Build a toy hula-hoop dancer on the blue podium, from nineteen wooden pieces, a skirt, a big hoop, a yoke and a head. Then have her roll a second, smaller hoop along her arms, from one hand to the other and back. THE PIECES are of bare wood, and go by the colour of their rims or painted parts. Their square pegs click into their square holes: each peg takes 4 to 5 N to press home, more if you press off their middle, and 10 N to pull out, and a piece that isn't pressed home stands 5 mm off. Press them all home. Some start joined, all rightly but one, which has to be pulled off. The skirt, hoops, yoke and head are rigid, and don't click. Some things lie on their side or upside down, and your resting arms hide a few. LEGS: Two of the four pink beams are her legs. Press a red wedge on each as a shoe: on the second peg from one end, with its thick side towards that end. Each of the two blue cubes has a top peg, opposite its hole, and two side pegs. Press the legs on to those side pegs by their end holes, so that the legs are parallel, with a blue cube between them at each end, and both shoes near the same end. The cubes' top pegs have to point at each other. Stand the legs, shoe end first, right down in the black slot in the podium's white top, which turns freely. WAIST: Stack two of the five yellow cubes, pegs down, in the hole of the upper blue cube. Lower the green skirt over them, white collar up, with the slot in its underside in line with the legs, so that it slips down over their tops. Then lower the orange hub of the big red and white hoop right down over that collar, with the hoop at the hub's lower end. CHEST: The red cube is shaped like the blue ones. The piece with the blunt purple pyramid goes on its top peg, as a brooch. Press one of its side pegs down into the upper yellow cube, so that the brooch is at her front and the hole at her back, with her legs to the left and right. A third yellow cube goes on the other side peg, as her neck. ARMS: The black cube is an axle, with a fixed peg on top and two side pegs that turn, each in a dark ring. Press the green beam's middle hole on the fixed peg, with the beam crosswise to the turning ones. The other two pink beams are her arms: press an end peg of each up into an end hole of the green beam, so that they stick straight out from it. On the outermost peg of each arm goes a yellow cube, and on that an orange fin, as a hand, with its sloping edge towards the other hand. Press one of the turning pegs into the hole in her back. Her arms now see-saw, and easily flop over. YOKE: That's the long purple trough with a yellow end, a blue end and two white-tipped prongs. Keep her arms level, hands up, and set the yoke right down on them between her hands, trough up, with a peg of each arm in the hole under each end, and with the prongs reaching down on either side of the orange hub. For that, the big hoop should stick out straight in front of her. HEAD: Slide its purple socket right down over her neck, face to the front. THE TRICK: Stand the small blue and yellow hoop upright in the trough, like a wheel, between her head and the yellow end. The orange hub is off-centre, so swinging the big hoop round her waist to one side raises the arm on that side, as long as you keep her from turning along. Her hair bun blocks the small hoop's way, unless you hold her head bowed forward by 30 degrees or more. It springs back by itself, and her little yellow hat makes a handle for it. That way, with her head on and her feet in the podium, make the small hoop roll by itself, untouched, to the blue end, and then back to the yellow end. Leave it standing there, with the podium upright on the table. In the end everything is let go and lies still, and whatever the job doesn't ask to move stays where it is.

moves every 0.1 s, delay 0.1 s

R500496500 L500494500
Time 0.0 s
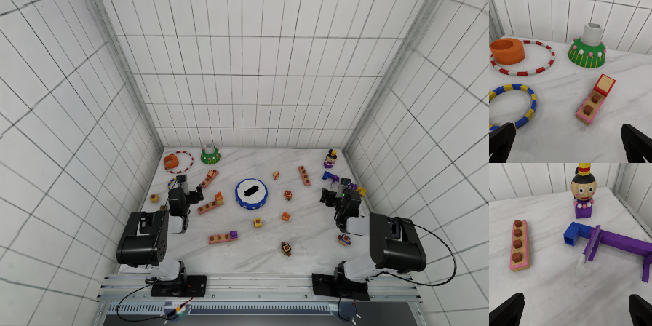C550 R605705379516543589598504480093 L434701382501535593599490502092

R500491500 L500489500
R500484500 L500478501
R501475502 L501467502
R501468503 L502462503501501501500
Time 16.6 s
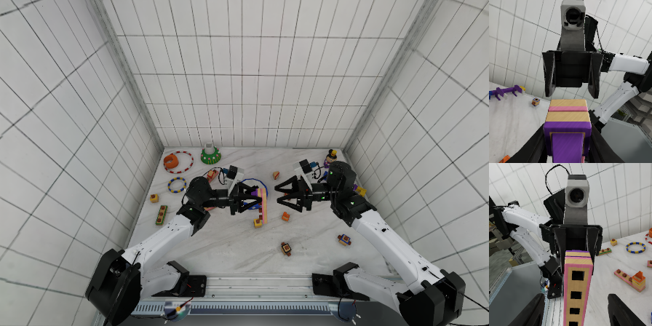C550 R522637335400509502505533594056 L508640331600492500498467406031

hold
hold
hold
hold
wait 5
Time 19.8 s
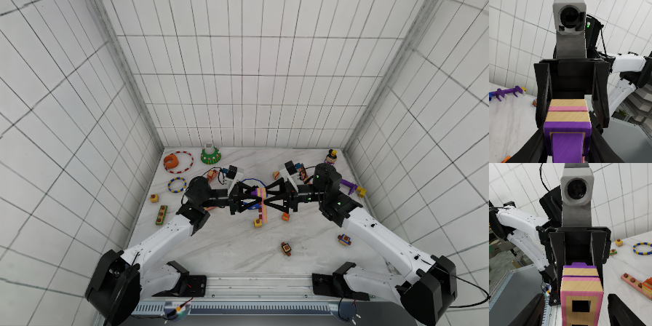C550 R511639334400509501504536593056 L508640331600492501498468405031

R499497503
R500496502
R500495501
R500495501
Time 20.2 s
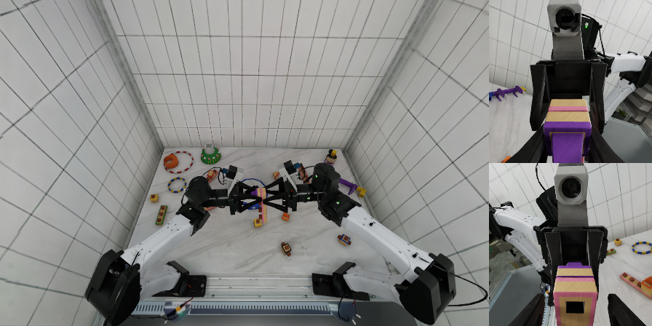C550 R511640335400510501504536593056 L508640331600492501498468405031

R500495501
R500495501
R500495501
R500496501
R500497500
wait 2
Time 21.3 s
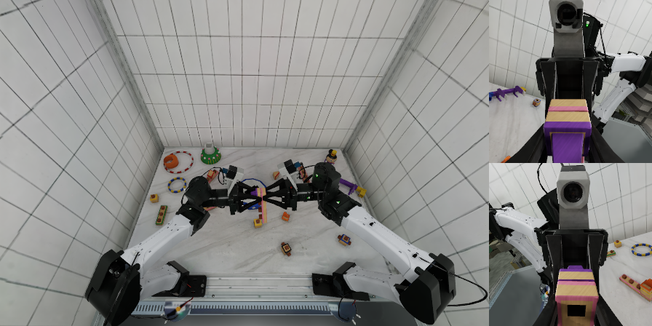C550 R511639335400509501504535593030 L508640331600492501498467405031

R501500501500500500471
R501500501500500500471
R501500501
hold
R501500501
R501500501
R504497503501502500490 L497500502500498500490
R506494504502503501490 L495500505
R507493505502503501490 L494500505500497500490
R509492505502503502490 L492500506500496500490
R511490506503504502490 L490500508500495500490
R512489507503505502490 L490500508501495500490
R514488508504505502490 L488500509501495500490
R516486509504506503490 L487500511501494500490
R516486509504506502490 L487500511501494500490
R515486509504506502490 L487500511501494500490
R515486509504506502490 L487500511501494500490
R516486509504506502490 L487500511501494500490
R516486509504506502490 L487500511501494500490
R515486508504506502490 L487500511501494500490
R515486509504506502490 L487500511501494500490
R516487508504506502490 L487500511501494500490
R516487508504506502490 L487500511501494500490
R515487509504506502490 L487500511501494500490
R515487509504506502490 L487500511501494500490
R515487509503506502490 L487500511501494500490
R515487508504506502490 L487500511501494500490
R500500500500500500490 L500500500500500500490
hold
hold
hold
hold
L500500500
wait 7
R500500500
hold
hold
hold
hold
hold
hold
R504497502501501501490 L496501503500499500490
R508494503501502501490 L493501505500497500490
R509493504502503501490 L492501506500497500490
R511491506502504502490 L490501508500496500490
R513489507503505502490 L489501509500495500490
R515488508503506502490 L487501511500494500490
R517486509504507502490 L486500512500493500490
R519484510504507503490 L484500513500493500490
R519483510505508503490 L483500514501492500490
R519483510505508503490 L483500514501492500490
R519484510505508503490 L483500514501492500490
R519483510505507503490 L483500514501492500490
R519483509505507503490 L483500514501492500490
R519483509505507503490 L483500514501492500490
R519483510505507503490 L483501514501492500490
R519484510505507503490 L483500514501492500490
R519484510505508503490 L483500514501492500490
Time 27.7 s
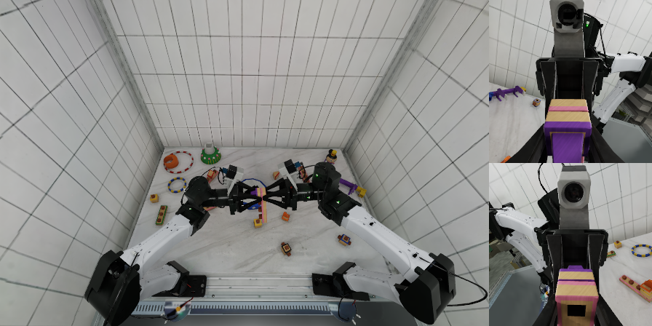C550 R511639335400509501504535594031 L507640331600492501498467406031

R519484510505508503490 L483500514501492500490
R519484510505508503490 L483500514501492500490
R519484510505507503490 L483500514501492500490
R519483509505507503490 L483500514501492500490
R519484509505507503490 L483501514501492500490
R500500500500500500490 L500500500500500500490
hold
R498502499 L503500498
R498502499 L503500498
R498502499 L503500499
R498502500
R498502500 L501500501
R498502500 L500501502
R498502500 L499500502
R498503500 L499501502
R498503500
R499503500
R499503500
R499503500
R499503500
R499503500
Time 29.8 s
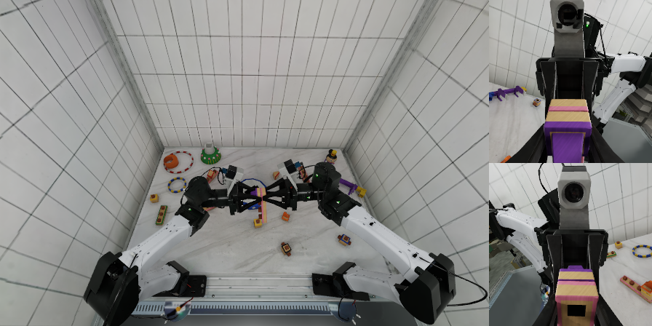C550 R511638335400508500503535594031 L507639331600493501499467405031

R499503501
R499503501
R500503501
R500503501
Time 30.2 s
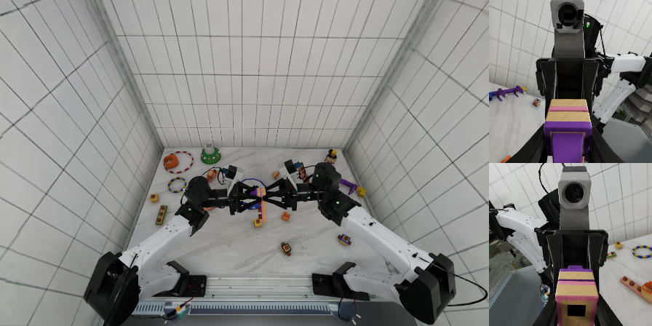C550 R511638335400508500503534594031 L507639331600493501499467405031

R500503501
R500503501
R499503501
R500502501
R500500500500500500490
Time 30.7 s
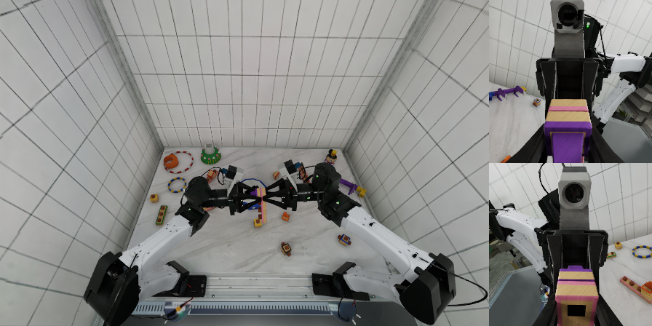C550 R511638335400508501503534594031 L507640330600493501499467405031

hold
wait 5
R505496503501502500490 L496500504500499500490
R510493506501503500490 L493501507500497500490
R512491506501504501490 L491501508500496500490
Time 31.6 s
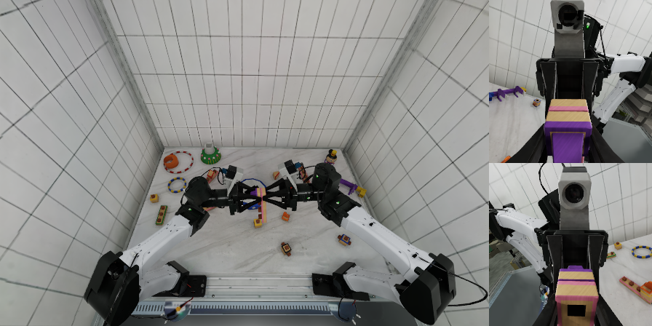C550 R511638335400508501504534594031 L507640331600492501498468405031

R514489507502505501490 L489500510500495500490
R516487508502505501490 L487500512500494500490
R518485509503506502490 L485500513500493500490
R518485509503506502490 L485500513500493500490
R520483510504507502490 L483500515500492500490
R522481511504508502490 L481500516500491500490
R524480512505509503490 L480500517500491500490
R524480512505509503490 L480500517500491500490
R524480512505508503490 L480500517500491500490
R524480512505508503490 L480500517500491500490
R524480512505508503490 L480500517500491500490
R524480512505508503490 L480500517500491500490
R524480512505508503490 L480500517500491500490
R524480511505508503490 L480500517500491500490
R524480511505508503490 L480500517500491500490
R524480512505508503490 L480500517500491500490
R524480512505508503490 L480500517500491500490
R524480512505508503490 L480500517500491500490
R524480511505508503490 L480500517500491500490
R524480511505508503490 L480500517500491500490
R500500500500500500490 L500500500500500500490
hold
R498502500 L503500498
R498502500 L503500499
R498502500 L502500499
L499499501
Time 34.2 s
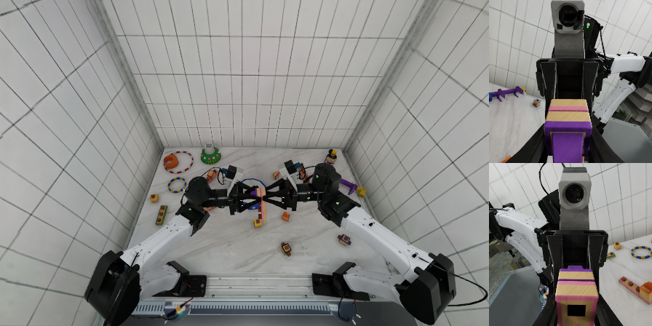C550 R511639335400507501504534594031 L507640331600492501498468405031

L499499502
hold
hold
hold
R499501502
R499501502
R499501502
R499501502
hold
R500501502
hold
hold
hold
hold
hold
R500501501
R500500500
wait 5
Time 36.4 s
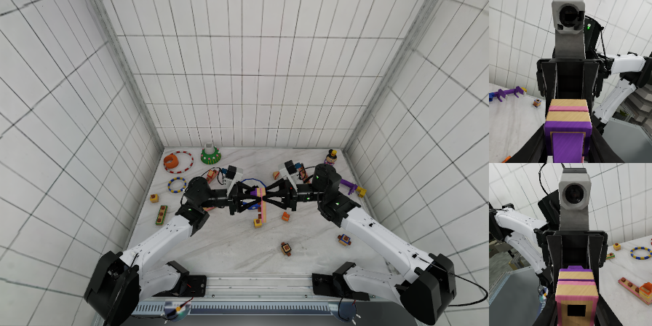C550 R511639335400507502504533594030 L507640331600492501499468405031

hold
hold
L500500500500501500514
L500500499500501500510
L497500499500501500509
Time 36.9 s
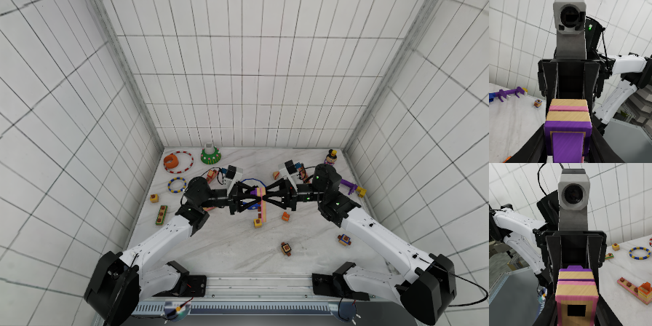C550 R511639336400507504507533594031 L507640332600492503500468405036

R500500493499495500490 L495502494500504501500
R500499490500493501490 L493503492500505501500
R500498491500494501490 L491504491500506501500
R500498491500494501490 L497506489499507502500
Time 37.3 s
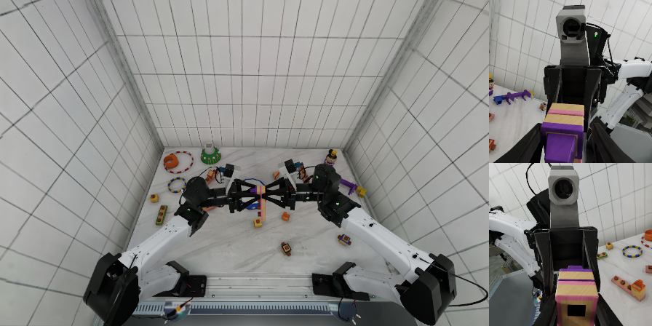C550 R511639338401508508510533594031 L506638333599490508504469405041

R500498491500494501490 L502508488498508502500
R500498492500494501490 L504510487497509503500
R500498491500494501490 L503509488497508503500
R500498491500494501490 L502509488498508503500
R500498492500494501490 L502510489498508503500
R500498492500494501490 L502509488498508503500
R500498492500494501490 L502509488498508502500
R500498491500494501490 L503509488498508502500
R500498491500494501490 L502509488498508503500
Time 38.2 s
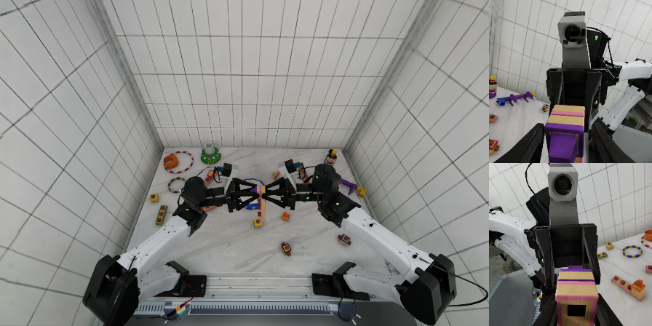C550 R511639338401508508510533594031 L505638334599490509505470405041

R500498492500494501490 L502510488497508503500
R500498493500495501490 L503510488497508503500
R500498493500495501490 L503510488497508503500
R500498493500495501490 L502510488497508503500
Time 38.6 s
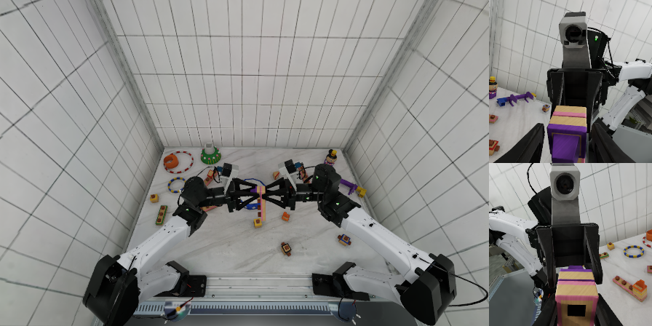C550 R511639337401508507509533594031 L505637334599490509505470405041

R500498493500495501490 L502510488498508503500
R500498493500495501490 L503510488498508503500
R500498493500495501490 L503510488497508503500
R500498493500495501490 L502510488497508503500
R500498495500496501490 L502510488498508503500
R500499497 L503510488497508503500
R500499498 L503510488497508503500
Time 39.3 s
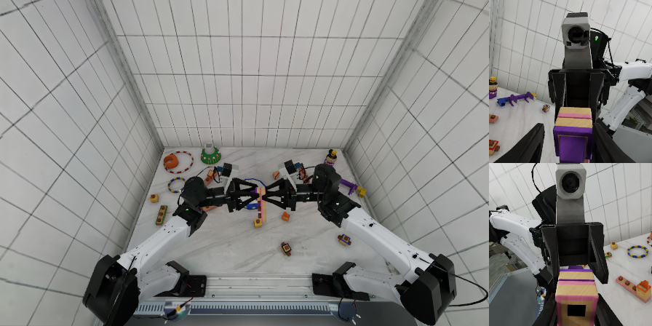C550 R511639336400508504507534594031 L505637334599490509505470405041

R500499498 L502510488498508503500
R500499498 L502510488497508503500
L502510488497508503500
R500499498 L502510489498508503500
L502510489497508503500
L502514488496513504500
L501518486494517504500
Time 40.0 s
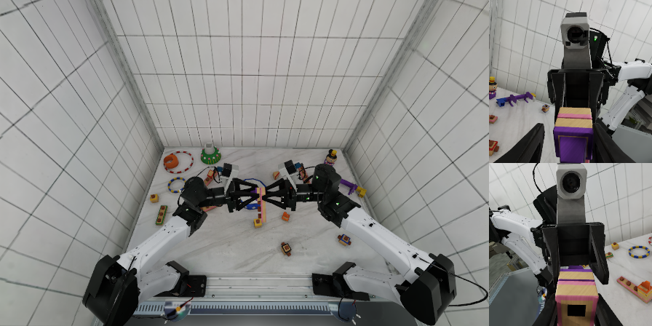C550 R511639336400508503505534594031 L505637333599490508505470405041

L502522484492522505500
L501524484491524506500
R500499502 L500520485492520505500
R500498501 L499514487494515504500
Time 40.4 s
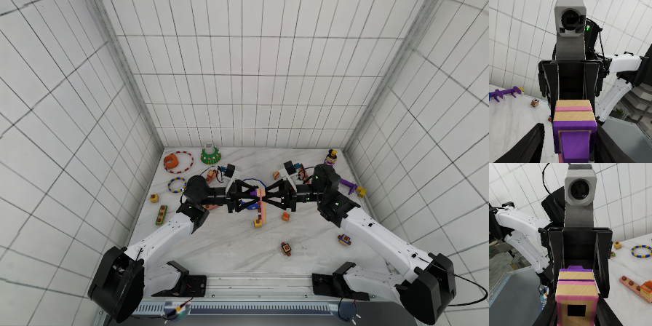C550 R510639335400508502504534594031 L506641332600492496494467406041

R500497501 L499506490497508503500
R500498501 L500501494499502501500
R501498502 L500497497500498501500
R501498501 L500494499501495500500
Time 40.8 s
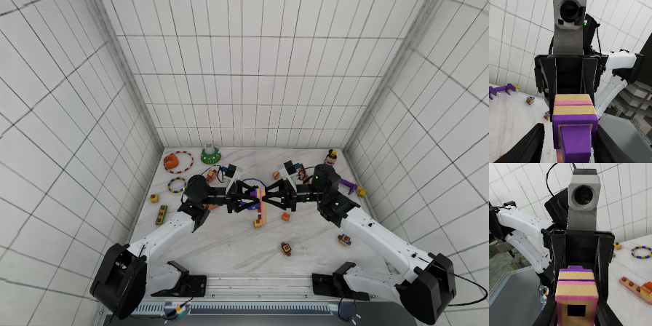C550 R510639335400507501504534594031 L506641331600492495492466406041

R500499501 L500498500500496500500
L501502498
L502506496498503502500
L502508496498504503500
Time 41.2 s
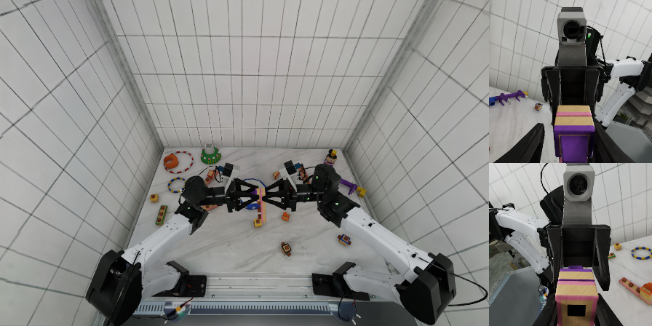C550 R510639335400507501503533594031 L505638333599489502499469405041

L501508495498504503500
L502508495498504503500
L502508495498504503500
L502508495498505503500
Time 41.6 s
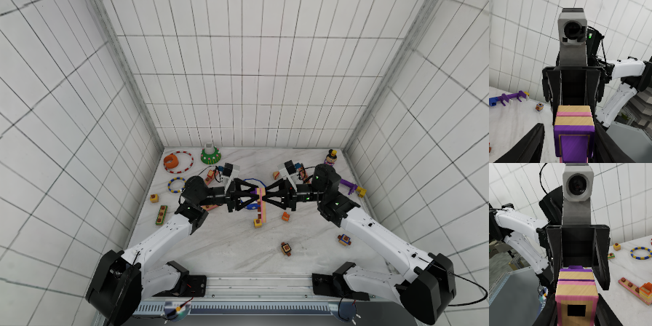C550 R510639335400507502504533594031 L505638333599489503499469405041

L502508494497505503500
L502507494497505503500
L502507494498505503500
L502507494498505502500
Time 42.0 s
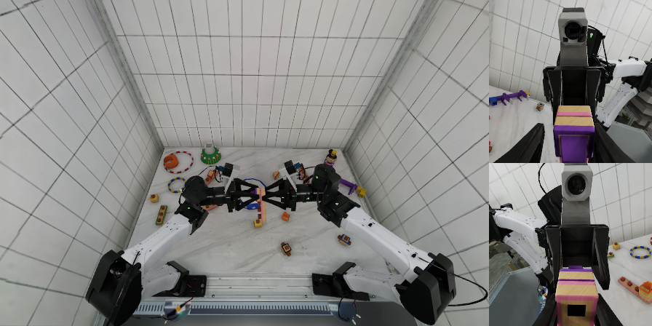C550 R510639336400507502505534594031 L505638333599490503500469405041

L501506493498505502500
R501498500 L501506493498506502500
R501498500 L501507493498505502511
L500508493498505503511
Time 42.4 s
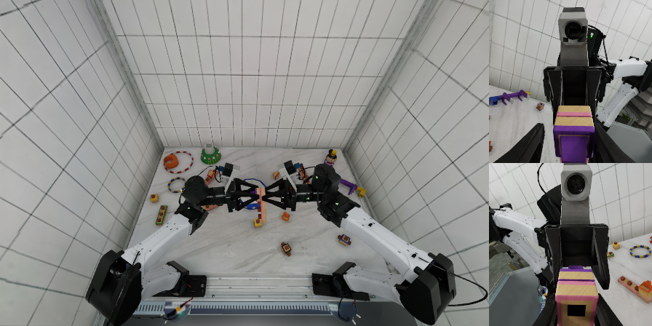C550 R510639336400508502505534594031 L505638333599490504500469405043

R500498499 L501508492498505503507
R500498499 L501509491498506503500
R500498499 L501508490498507503500
R500498500 L501508490499507503500
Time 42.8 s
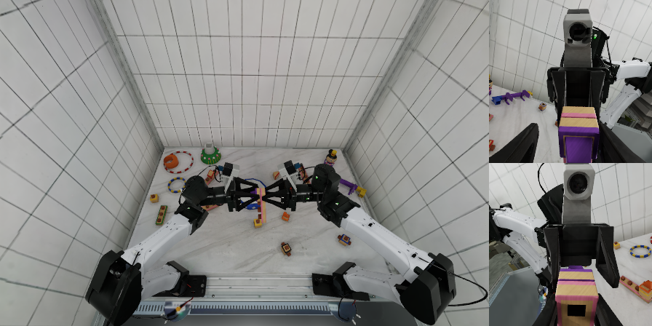C550 R510639336400508502505534594031 L505639334599490506502468405051

R500498500 L501508489499507503500
R500498500 L501507489499508502500
L501507489498508502500
L501507489498508502500
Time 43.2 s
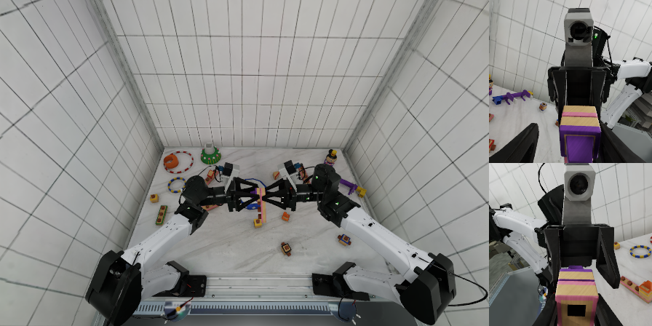C550 R510639336400508502505534594031 L505639334599490506503468405051

L501507489498508502500
L501507489498508503500
L501507489498508503500
L501508488498508503500
L502507488498508502500
L501507488498508502500
L501507488498508502500
L501507486498510503500
L501508482498512503500
L501508479498514504500
L501509479498514504500
L501508480498513504460
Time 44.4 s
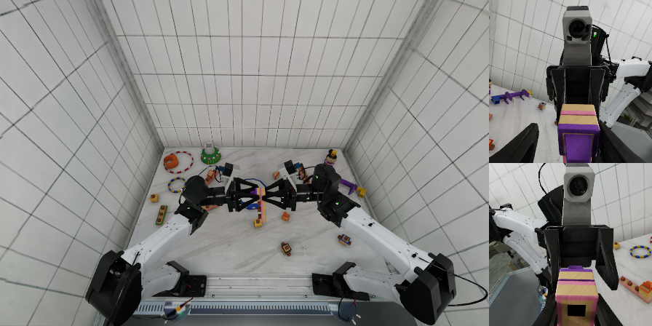C550 R510639336400508502505534594031 L505639334599491504501468405051

L501507482498512503460
L500507485498510503467
L501508487498510503470
L501508487498509503470
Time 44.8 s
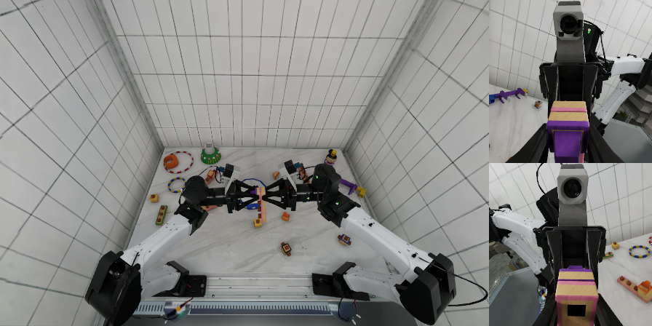C550 R511639336400508503506534594031 L506639332600491501499468405031

L501508487498509503470
L501508487498509503490
L500508487498510503490
L500508487498510503490
L501507487498509503490
L501507487498509503490
L501507487498509503490
L500507488498509503490
L501508487498509503490
L501507487498509503490
L501508487498509503490
L500507488498509503490
L500507488498509503490
L501507487498509503490
R504497502501501501490 L498507490498507502490
R506494504502503501490 L496506493498506502490
R508493506502503501490 L495506494498505502490
R509492506503504502490 L494506496498504502490
R511490507503505502490 L492506498499503502490
R512489507503505502490 L491506498498503502490
R514488508504506502490 L490507500498502502490
R515486510504507502490 L488507501498501502490
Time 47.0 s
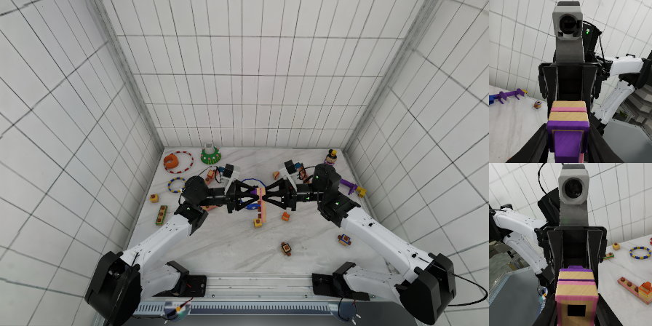C550 R511639336400507502505534594031 L505639332600491501498469405030

R515486510504507502490 L488507502498501502490
R515486510504507502490 L489507501498501502490
R513487509504507502490 L491508500498502502490
R505496505501504501490 L498511493497505503490
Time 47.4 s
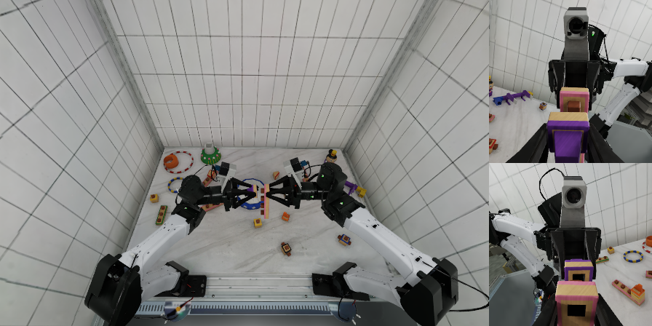C550 R514635337400504506507530595031 L503638334599490505501470405030

R502506508497504499490 L499511492497506503490
R501509509496504498490 L499511492497506503490
R501511509495504497490 L499510492497506503490
R501511509495504497490 L499510492497506503490
